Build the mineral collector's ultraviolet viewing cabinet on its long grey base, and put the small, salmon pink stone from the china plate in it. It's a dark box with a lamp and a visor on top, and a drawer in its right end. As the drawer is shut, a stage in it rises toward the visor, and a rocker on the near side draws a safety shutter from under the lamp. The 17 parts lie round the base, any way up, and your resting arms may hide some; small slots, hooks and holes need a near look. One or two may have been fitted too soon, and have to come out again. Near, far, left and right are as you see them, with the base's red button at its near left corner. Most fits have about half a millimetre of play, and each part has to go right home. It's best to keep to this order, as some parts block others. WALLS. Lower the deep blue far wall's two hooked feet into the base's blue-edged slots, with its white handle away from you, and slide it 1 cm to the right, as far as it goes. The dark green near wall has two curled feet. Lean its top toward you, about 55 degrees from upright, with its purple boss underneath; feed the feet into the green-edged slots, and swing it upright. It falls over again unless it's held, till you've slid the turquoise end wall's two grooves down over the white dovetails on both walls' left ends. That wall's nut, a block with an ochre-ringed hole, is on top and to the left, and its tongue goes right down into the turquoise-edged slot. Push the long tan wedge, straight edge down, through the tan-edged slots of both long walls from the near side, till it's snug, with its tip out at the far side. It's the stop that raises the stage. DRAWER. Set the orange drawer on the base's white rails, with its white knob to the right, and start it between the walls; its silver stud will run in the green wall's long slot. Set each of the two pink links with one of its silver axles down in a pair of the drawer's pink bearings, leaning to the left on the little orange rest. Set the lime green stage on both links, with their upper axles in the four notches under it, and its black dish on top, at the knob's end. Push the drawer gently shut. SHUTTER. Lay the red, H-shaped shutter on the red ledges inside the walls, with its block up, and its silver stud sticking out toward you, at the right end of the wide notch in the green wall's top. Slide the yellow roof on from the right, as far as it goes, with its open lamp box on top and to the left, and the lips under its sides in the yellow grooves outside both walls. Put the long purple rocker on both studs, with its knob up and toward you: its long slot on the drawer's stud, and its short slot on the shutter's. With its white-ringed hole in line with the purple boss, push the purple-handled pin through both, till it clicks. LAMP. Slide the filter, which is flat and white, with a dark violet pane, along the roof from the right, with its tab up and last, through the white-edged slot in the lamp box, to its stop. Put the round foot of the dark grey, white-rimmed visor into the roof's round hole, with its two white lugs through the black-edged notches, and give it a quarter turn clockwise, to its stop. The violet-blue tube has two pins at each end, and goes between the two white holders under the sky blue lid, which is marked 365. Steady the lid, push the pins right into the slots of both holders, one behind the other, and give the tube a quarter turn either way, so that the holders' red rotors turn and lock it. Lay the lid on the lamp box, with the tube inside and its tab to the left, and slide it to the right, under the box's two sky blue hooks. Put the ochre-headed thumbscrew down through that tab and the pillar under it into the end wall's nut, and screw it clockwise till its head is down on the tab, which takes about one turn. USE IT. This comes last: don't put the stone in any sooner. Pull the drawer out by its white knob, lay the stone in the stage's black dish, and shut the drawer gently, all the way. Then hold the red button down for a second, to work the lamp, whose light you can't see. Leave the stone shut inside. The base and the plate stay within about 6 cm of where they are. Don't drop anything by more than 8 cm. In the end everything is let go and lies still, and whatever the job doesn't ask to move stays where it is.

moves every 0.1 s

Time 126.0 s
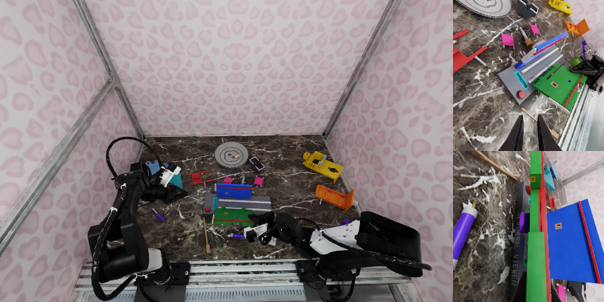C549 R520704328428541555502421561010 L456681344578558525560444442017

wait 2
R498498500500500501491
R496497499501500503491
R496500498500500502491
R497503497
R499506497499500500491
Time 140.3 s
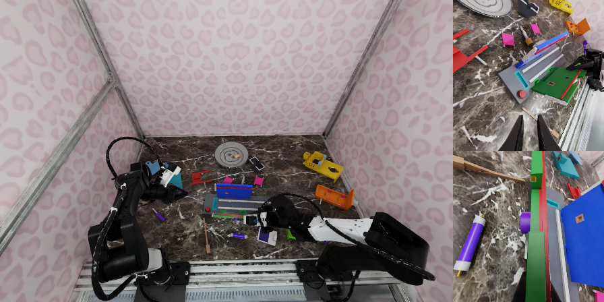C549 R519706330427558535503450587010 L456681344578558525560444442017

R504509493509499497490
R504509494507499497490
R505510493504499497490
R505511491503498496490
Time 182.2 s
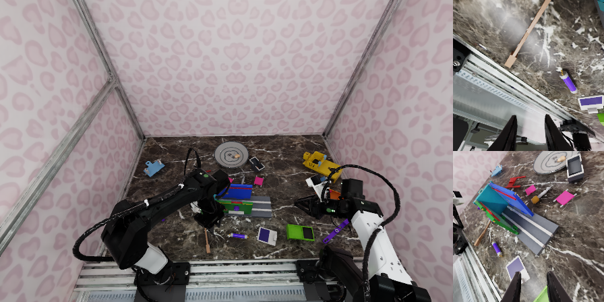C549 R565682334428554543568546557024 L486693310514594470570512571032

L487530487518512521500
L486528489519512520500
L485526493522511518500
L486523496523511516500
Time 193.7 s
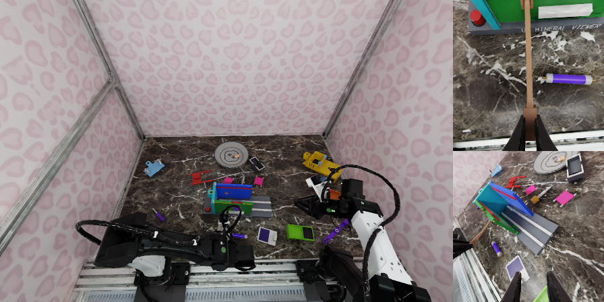C549 R565682334428555543568546557024 L494706305504587549600500493012

hold
L500501501
L500502502
L501502502
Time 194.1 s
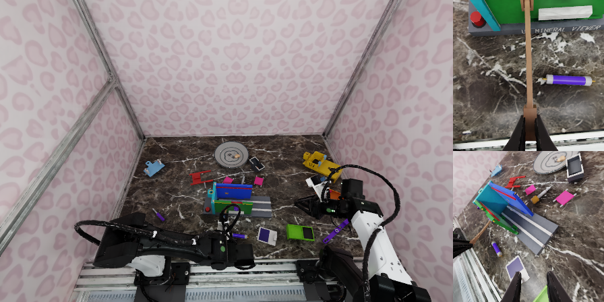C549 R565682334428555543568546557024 L494706305504587550600499493012

L502501501
L502501502
L503501503
L502501505
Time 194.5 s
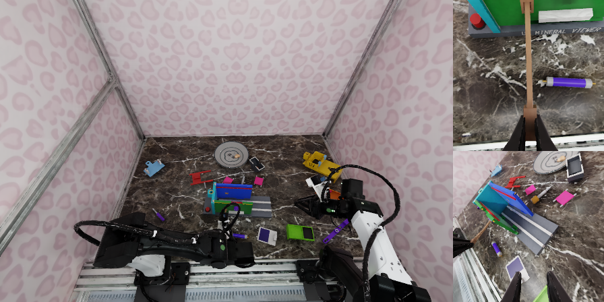C549 R565682334428555543568546557024 L494706306504587550600499493012

L502501506
L501501506
L501501505500500500490
L501501502
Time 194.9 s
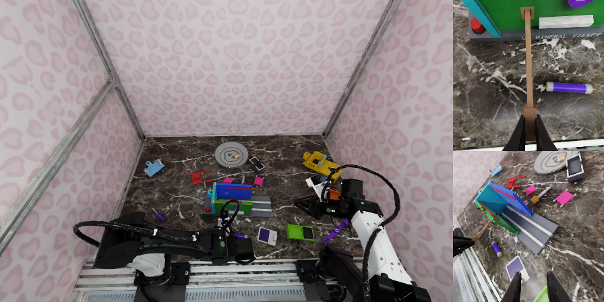C549 R565682334428555543568546557024 L494706308504587550600499493012

hold
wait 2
L505501506500503500490
L510500512500507500490
L510500520501506500490
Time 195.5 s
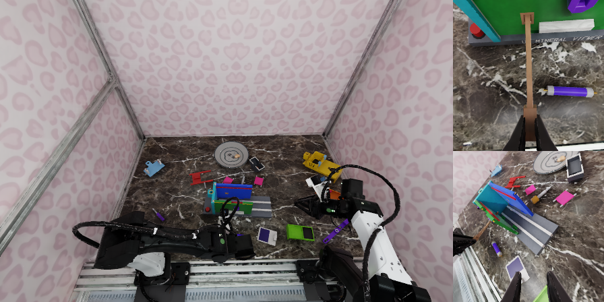C549 R565682334428555543568546557024 L494706311504587549600500492012

L509500521501505499490
L509501516501504499490
L508501514500503499490
L507501512
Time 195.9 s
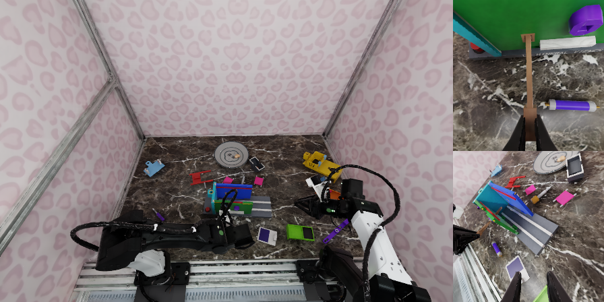C549 R565682334428555543568546557024 L494706316504587550600501491012

L507502512500501499490
L506502511
L505502509500500499490
L504502509500499499490
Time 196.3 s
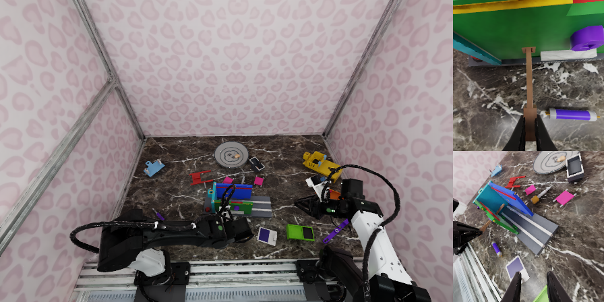C549 R565682334428555543568546557024 L494706319504587550600500491012

L502502508500498500490
L501502508
L501502506
L501502504
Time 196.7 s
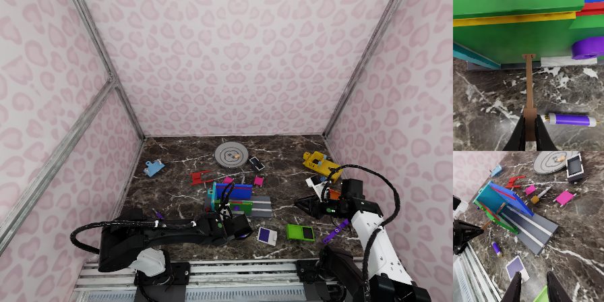C549 R565682334428555543568546557024 L494706321505587549600499492012

L501502503
L501502503
L501502503
L501502502
L501500502
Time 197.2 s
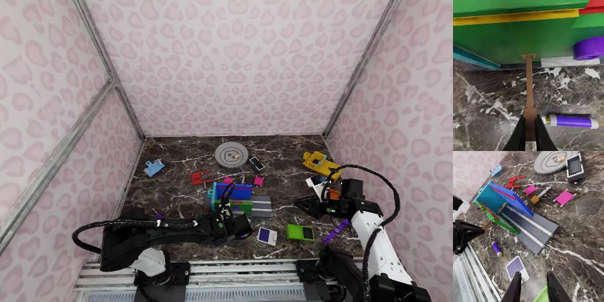C549 R565682334428555543568546557024 L494707321504587549600500492012

L501498502
L501498501
L501498501
L501498501
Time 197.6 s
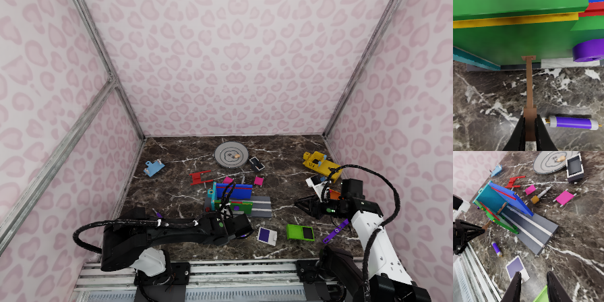C549 R565682334428555543568546557024 L495707322504587549600500492012

L501498501
hold
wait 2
L501499502500499500490
L501499504
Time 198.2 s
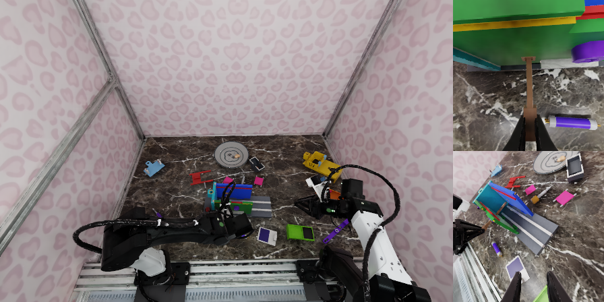C549 R565682334428555543568546557024 L495706322503587549600500493012

L501500504
L500500502
L501501503
L502501506500501500490
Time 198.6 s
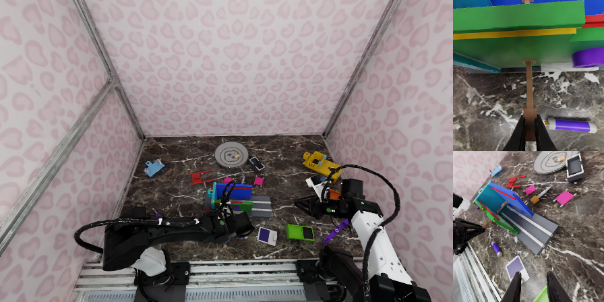C549 R565682334428555543568546557024 L495706323503587549600500494012

L502501509
L502501511
L502501512
L502501512
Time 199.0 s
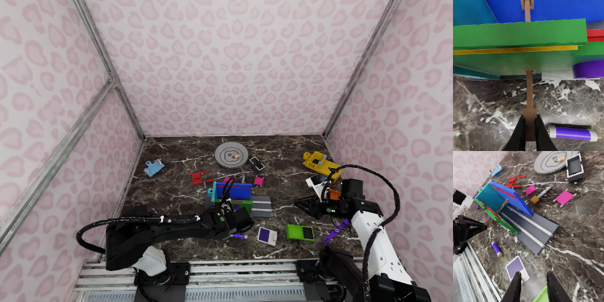C549 R565682334428555543568546557024 L495706326503587549600500494012

L502501509
L502500509
L501500508501500499490
L501500510
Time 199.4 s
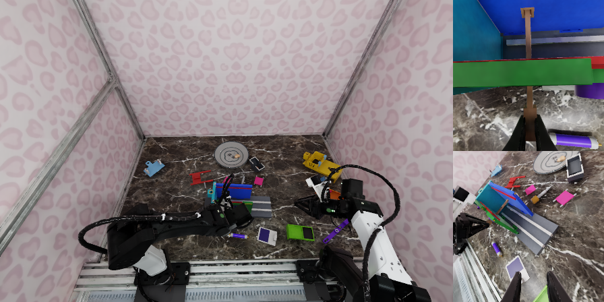C549 R565682334428555543568546557024 L495706329503587549600500494012

L501500508
L501499508502499500490
L501498508503499499490
L501498507
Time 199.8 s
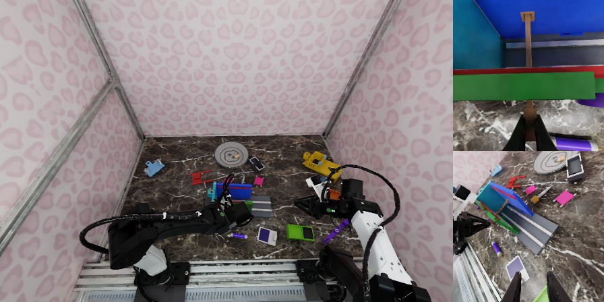C549 R565682334428555543568546557024 L495707330503587549600500494012

L501498506
L501498506
L501498505
L501498505
L501498505
L501498505
L501498504
L500498504
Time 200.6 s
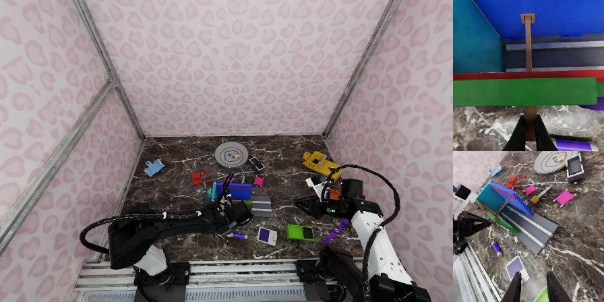C549 R565682334428555543568546557024 L495707330503587549600500494012

L500498503
L501498503
L500498502
L500498502
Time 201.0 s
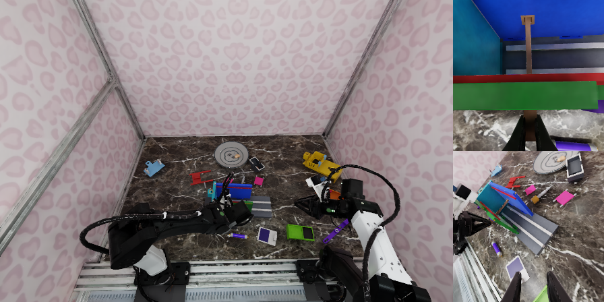C549 R565682334428555543568546557024 L495707331503587550600499495012

L500498502
L500498501
L500498501
L500498501
L500498501
L500498501
L500498501
L500498501
L500498501501500500514
L500498501501500500511
L500498501501500500509
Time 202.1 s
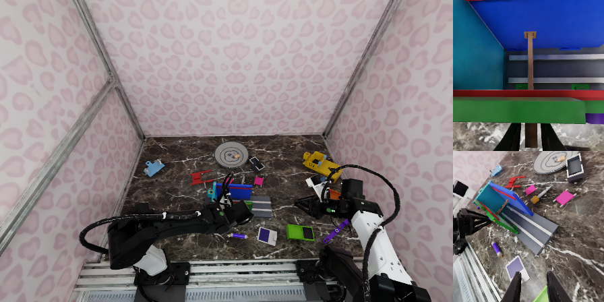C549 R565682334428555543568546557024 L496704334503583556600499496023

L500504493495501501500
L500509489492502501500
L500509488492503501500
L500509489492503501500
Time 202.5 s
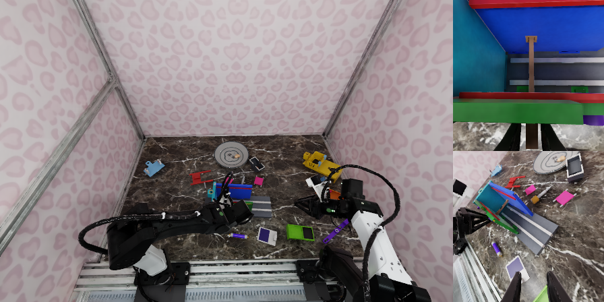C549 R565682334428555543568546557024 L495704334503583556600499496023

L500508490493502501500
L501506492495502501500
L501504495497501500500
L501502498
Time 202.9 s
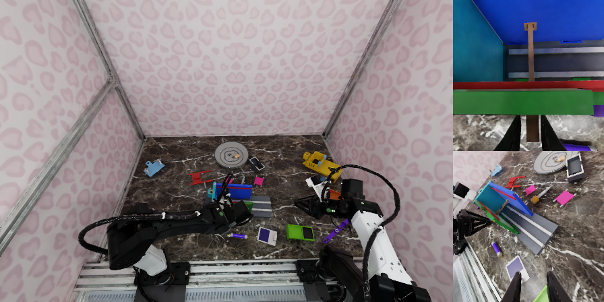C549 R565682334428555543568546557024 L495706331503586552600500495023

hold
hold
hold
hold
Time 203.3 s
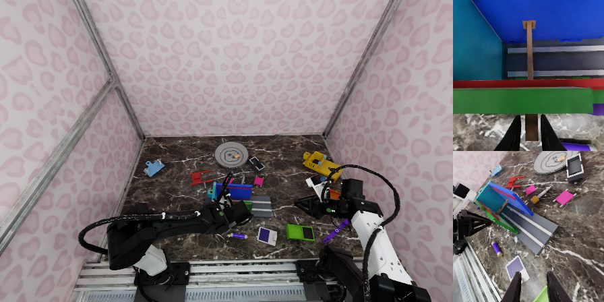C549 R565682334428555543568546557024 L495706331503586551600499495023

R513510505502498488540 L496497488495501503500
R526519509505496475540 L490494475491503506500
R543523519504493465540 L490484467481511497500
R556522527502492459525 L491475463474518487500
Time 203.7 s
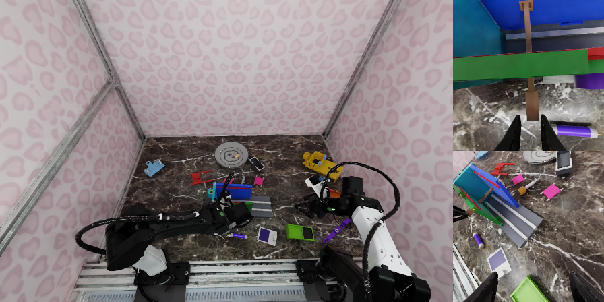C549 R572686338439567542574529561077 L494704326505591541599499490023

R567521531498489457517 L477466474474524479500
R573523529495486457500 L462466484478528477500
R576524524492483459500 L460478490483536478500
R577525519488481460500 L467488490487543478500
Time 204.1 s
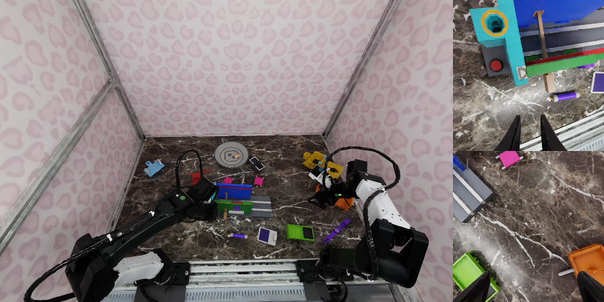C549 R593693350465587534573503568088 L481692327532592522594473478023

R576527514485480464500 L479489496495546473500
R576527510483479467500 L485483504503546467500
R570526506482481473500 L482472518515535463500
R563525504481482478500 L477463530524524461500
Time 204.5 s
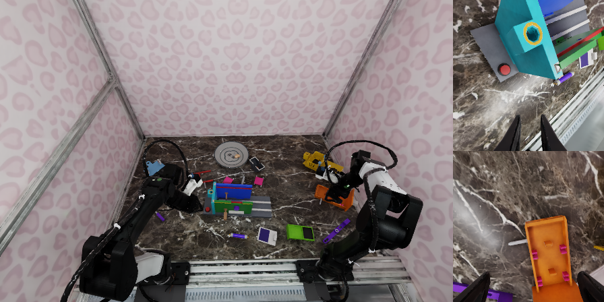C549 R615702356489598517559493580088 L468690333559581507575450457023

R549521501483486484500 L472463532527512467500
R539518500485489489500 L470467530525504474500
R525513496488493493500 L480475519519502482500
R517510496491496496500 L487481512513500487500
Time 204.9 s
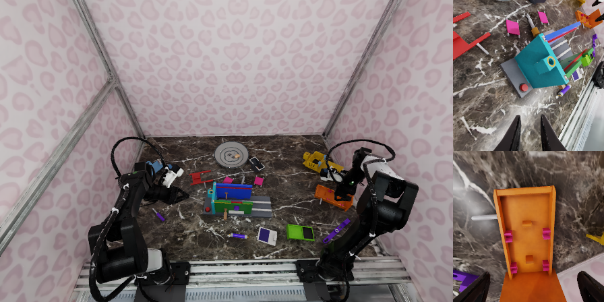C549 R627707359499600507551494586088 L457685343573565521565445448023

R509506494493497498500 L498485505509502491500
R505504493494498500500 L503488502506502493500
R502503493495499500500 L504489501505502494500
R501503493495500500500 L504490500504501494500
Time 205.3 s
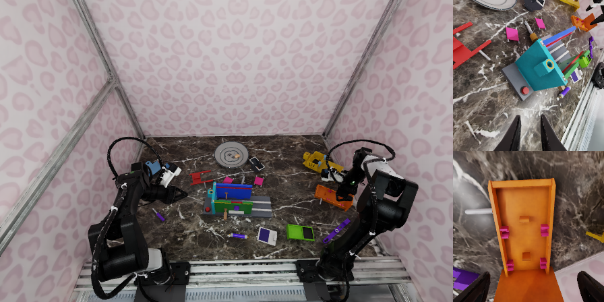C549 R629708359501600506549495587088 L455683344575562524562446444023

R501503493495500501500 L504491500503501495500
R500503493495500501500 L504491500503501495500
R500503494496500501500 L504493500502501496500
R500502496497500500500 L502494500502500497500
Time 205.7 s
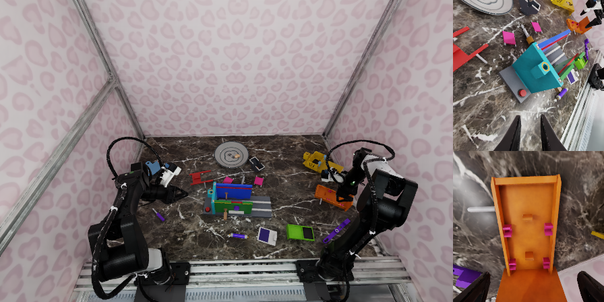C549 R629708358500600503549497587088 L456682344577559524560445443023

R500501497 L501496500
L500498500
hold
hold
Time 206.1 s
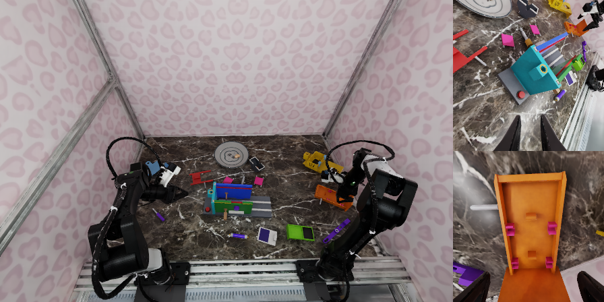C549 R629709357500600501549499587088 L456681344578557525559444442023

hold
R503506508503500499500
R505513514506499497500
R505513514506499497500
R501517507503499499500
R498519501
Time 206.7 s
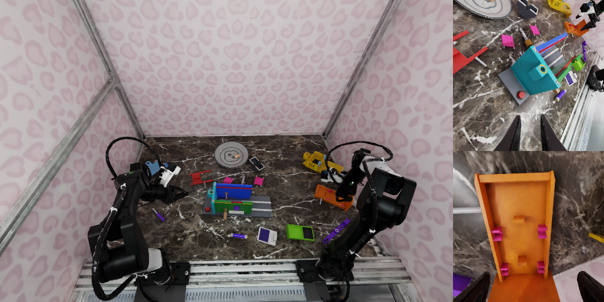C549 R630712360502600504549495587088 L456681344578557525559444442023

R496521497499500501500
R495518496
R497515498500500501500
R497514499
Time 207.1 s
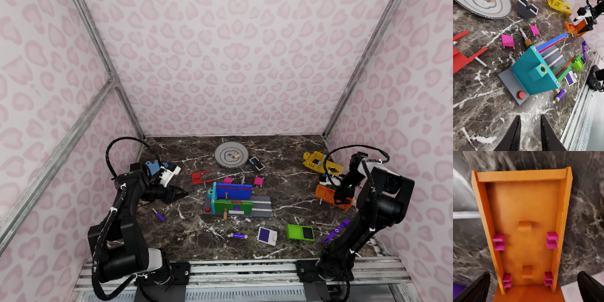C549 R629716359501600503549497587088 L456681344578557525559444442023

R497514499500500501500
R496512499
R496511498
R496511496499500501500
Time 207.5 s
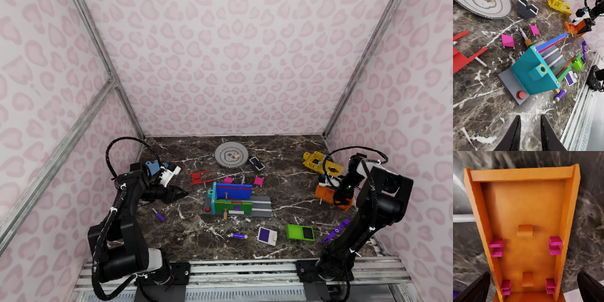C549 R629718358501600502549498587088 L456681344578557525559444442023

R495511495
R496509497
R496508497
R497506498
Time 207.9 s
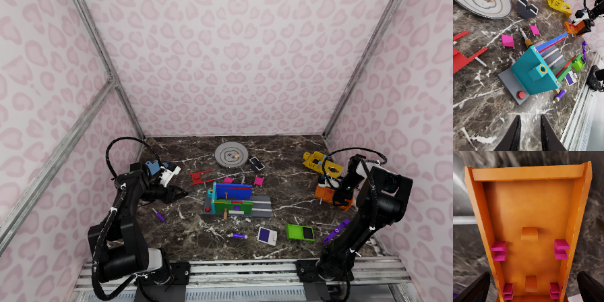C549 R629719358500600501549499587088 L456681344578557525559444442023

R497506498
R497506498
R497506498
R498504499
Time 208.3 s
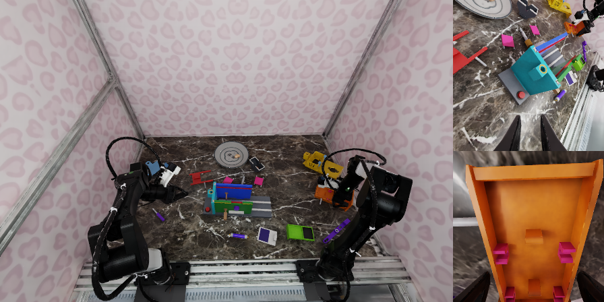C549 R628720357500600501549499587088 L456681344578557525559444442023

R499502501
hold
hold
hold
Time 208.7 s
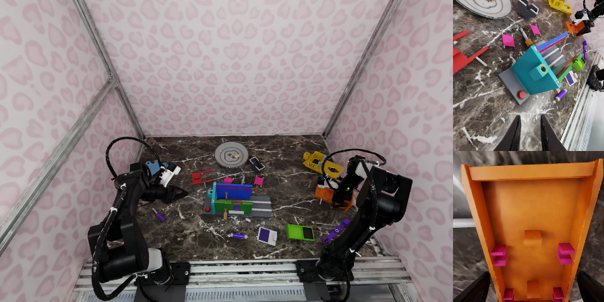C549 R629720357500600501549499587088 L456681344578557525560445442023

hold
hold
R499500500499500501460
R499500500500500501460
R499500500500500501460
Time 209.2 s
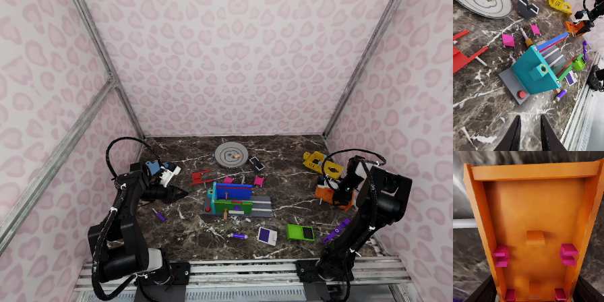C549 R629721357500600501549499587070 L456681344578557525560444442023

R499499500500500500460
R499499500500500500460
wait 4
R495491490495501502490
R490482480491502504490
R489467477489508501490
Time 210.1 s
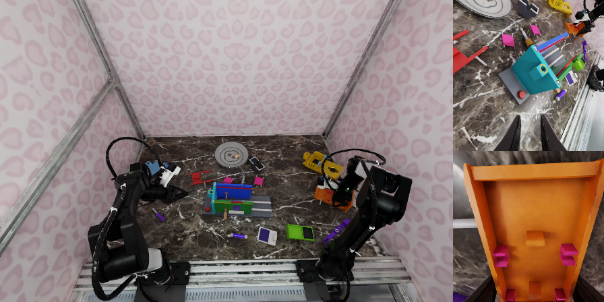C549 R627720354498600496550505586071 L456681344578557525560444442023

R491454479489514497490
R479444479490516490490
R465439475489516485490
R452440464488515481490
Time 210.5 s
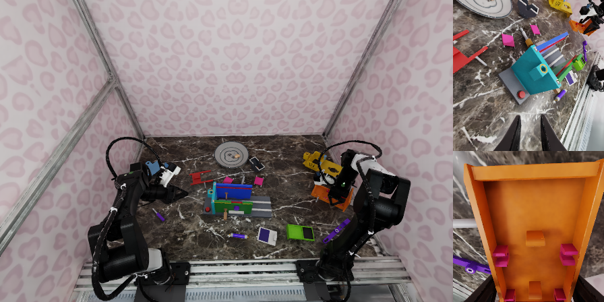C549 R617707351503599486559510580071 L456681344578557525560444442023

R450442456487515479490
R448450466497509481490
R444457478506502485490
R432478497513488495490
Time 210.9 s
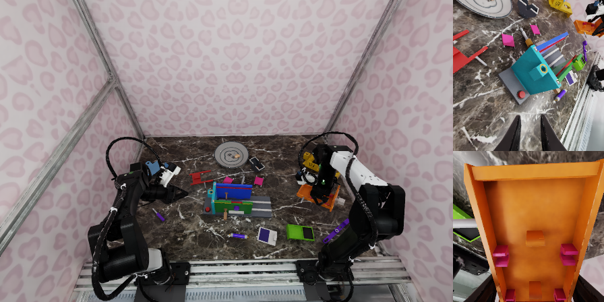C549 R598695345516597483561503579071 L456681344578557525560444442023

R423497511515478505490
R425516517512474511490
R428525524511474515490
R434528520509476515490
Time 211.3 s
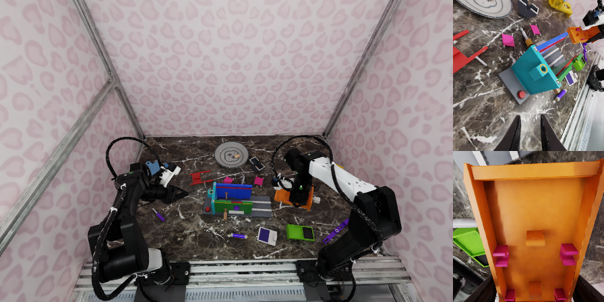C549 R571699346511599497535499594071 L456681344578557525560444442023

R436529515507475514490
R447524507505479511490
R457518504504482509490
R472511503503488506490
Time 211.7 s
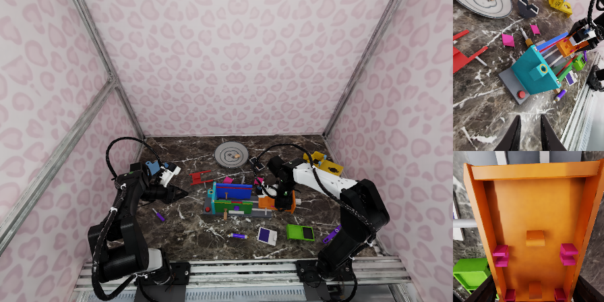C549 R555707345503600499514501599071 L456681344578557525560444442023

R482507502502491504490
R490502504503495503490
R495500504503497502490
R493505508504498503490
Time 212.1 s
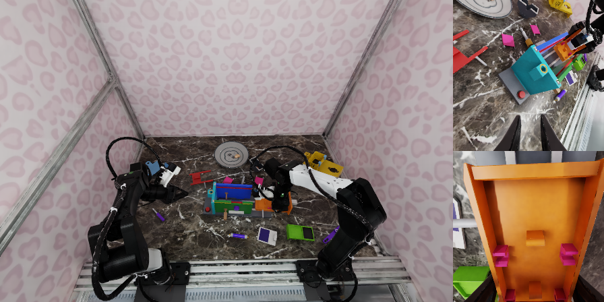C549 R552709345501600499510501599071 L456681344578557525560444442023

R489510511505499503490
R490513508503498503490
R492513504502498501490
R495507503
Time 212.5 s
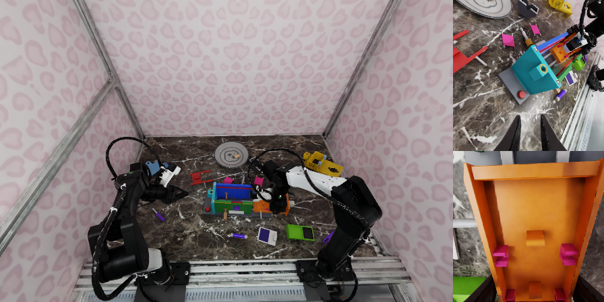C549 R550713345501600499509501600071 L456681344578557525560444442023

R496502504
R497500505503500502490
R498499506503500502490
R499499504
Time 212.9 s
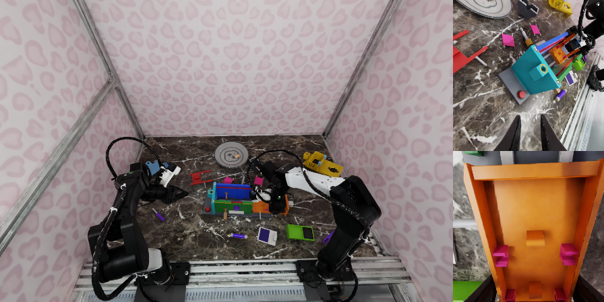C549 R550714345501600500508500600071 L456681344578557525560444442023

R500498503
R500498502
R501497502
R500497501
R500497501
R500497501
R500497501
R500497501
R500498501
